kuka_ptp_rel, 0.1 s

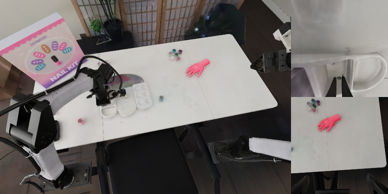R joints -14 76 100 -85 -6 -10, 269 -445 326, 49 0 -87, -2 -100 -1, 92. L joints -30 119 88 -61 -1 55, 335 210 43, -1 3 -100, -100 -9 1, 7. Camera 14 39 724, 43 -6 -90, -14 -99 0

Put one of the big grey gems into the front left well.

L: PTP_REL {A1 0.03, A2 -0.16, A3 -0.33, A4 0.23, A5 0.06, A6 0.03}
L: GRIP(3.8)
